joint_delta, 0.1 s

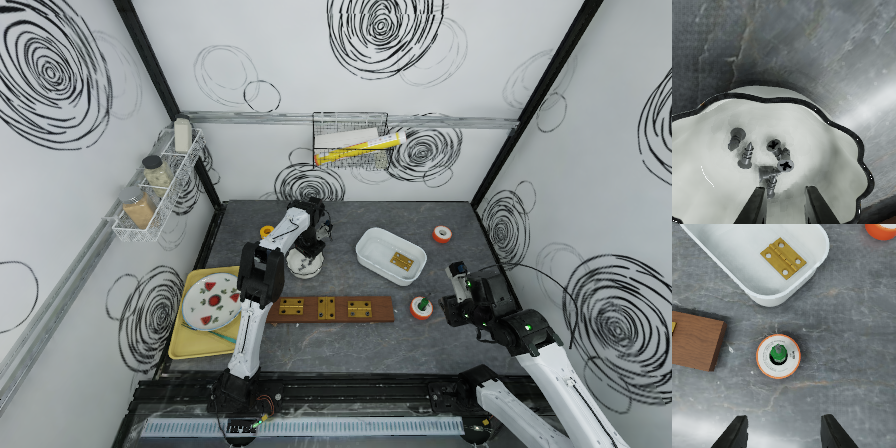R joints 18 42 50 -61 3 4, 199 -249 195, 59 13 -80, 22 -97 0, 45. L joints -20 134 119 -75 1 20, 427 149 62, 0 -1 -100, -63 -78 0, 24. Camera -122 74 900, 64 -2 -77, 0 -100 2

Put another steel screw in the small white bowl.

R500500500500500500501 L502507510486497506501
